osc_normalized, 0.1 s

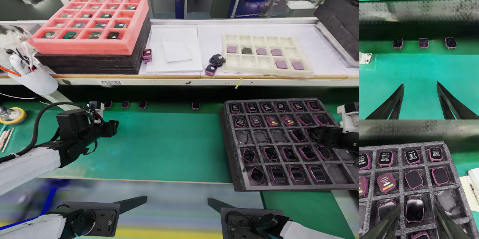R 317 -557 130, 65 -11 -75, -11 -99 5, 60. L 369 304 65, 72 3 -69, 3 -100 -1, 60. Camera 119 -40 565, 48 3 -88, 3 -100 -2

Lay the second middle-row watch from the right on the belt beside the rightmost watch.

[-0.001, -0.001, 0.003, 0.000, 0.000, 0.000, -0.30, -0.001, 0.001, -0.002, 0.000, 0.000, 0.000, -0.30]
